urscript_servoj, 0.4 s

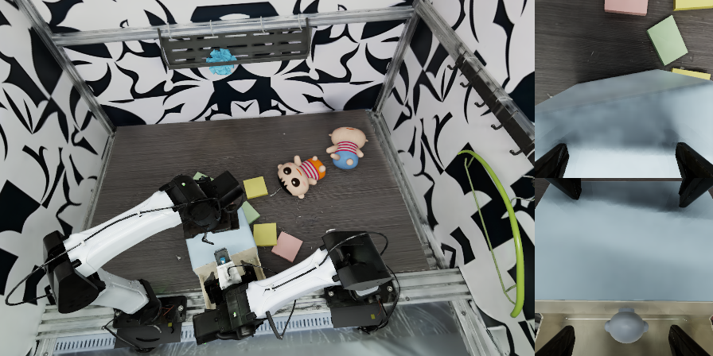R joints 103 104 73 -51 54 82, 61 65 125, 77 24 -59, 29 -96 -1, 75. L joints -57 84 77 -77 -10 -62, 172 94 176, 21 -1 -98, 10 -100 3, 88. Camera -170 -38 909, 55 -3 -83, -8 -100 -2
servoj([1.7962, 1.8238, 1.2728, -0.8935, 0.9422, 1.4277]) # right
rq_move(36) # right
servoj([-1.0003, 1.4627, 1.3464, -1.3457, -0.1683, -1.0740]) # left
rq_move(0) # left

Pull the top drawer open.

servoj([1.7803, 1.8062, 1.2650, -0.8818, 0.9903, 1.4092]) # right
rq_move(35) # right
servoj([-0.9922, 1.4779, 1.3180, -1.3352, -0.1484, -1.0678]) # left
